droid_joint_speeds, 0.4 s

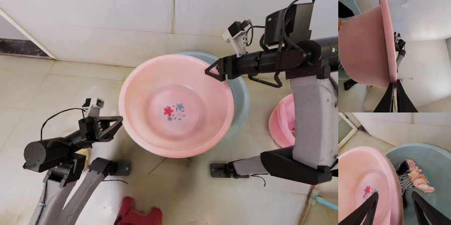R joints 12 98 127 -79 -29 -4, 360 -158 391, 44 61 -66, 55 -77 -34, 69. L joints -12 27 32 17 53 -105, 162 152 391, 39 -90 21, -12 18 98, 7. Camera 56 -3 728, 37 2 -93, 2 -100 -1

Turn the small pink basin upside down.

[0.02, -0.04, -0.13, 0.04, 0.00, -0.01, 0.25, 0.00, 0.00, 0.00, 0.00, 0.00, 0.00, 1.00]
